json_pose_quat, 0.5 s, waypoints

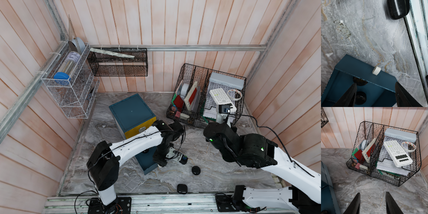R 240 -161 351, 90 -6 -43, -5 -100 2, 38. L 176 45 116, -13 -5 -99, -89 45 9, 58. Camera -111 66 888, 63 -1 -78, -2 -100 0
{"right": {"position": [0.240, -0.161, 0.351], "rotation": [0.021, 0.847, -0.018, 0.531], "gripper": 0.038}, "left": {"position": [0.176, 0.045, 0.116], "rotation": [0.067, 0.526, -0.848, -0.012], "gripper": 0.058}}

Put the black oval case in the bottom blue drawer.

{"right": {"rotation": [0.021, 0.847, -0.018, 0.532]}, "left": {"position": [0.084, -0.036, 0.079], "rotation": [0.000, 0.666, -0.746, 0.003], "gripper": 0.064}}
